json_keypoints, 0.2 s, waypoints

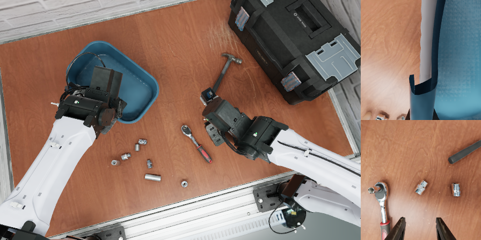R 261 -142 83, 40 9 -91, 30 -95 3, 41. L 367 157 101, 30 11 -95, 62 -78 11, 3. Camera 153 -1 768, 20 -6 -98, -25 -97 0
{"right": {"points": [213.6, -153.1, 192.4, 252.1, -112.9, 81.8, 270.2, -171.3, 83.8]}, "left": {"points": [330.7, 144.8, 214.8, 374.5, 148.4, 102.6, 360.1, 166.4, 99.9]}}

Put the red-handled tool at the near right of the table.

{"right": {"points": [199.7, -103.9, 179.7, 199.5, -71.9, 60.0, 221.2, -129.3, 60.4]}, "left": {"points": [314.8, 216.2, 227.2, 364.2, 219.3, 117.4, 351.6, 234.5, 114.0]}}
